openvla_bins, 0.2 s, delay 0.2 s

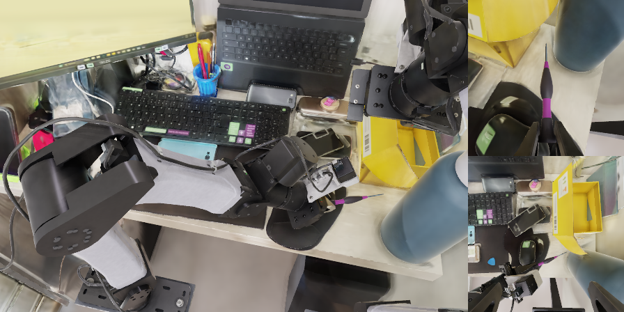R 227 -65 530, 10 11 99, 98 16 -11, 92. L 181 92 703, 77 22 60, 20 81 -55, 17. Camera 715, 0 -55 -83

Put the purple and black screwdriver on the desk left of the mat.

128 128 128 128 128 128 255 128 128 128 128 128 127 0
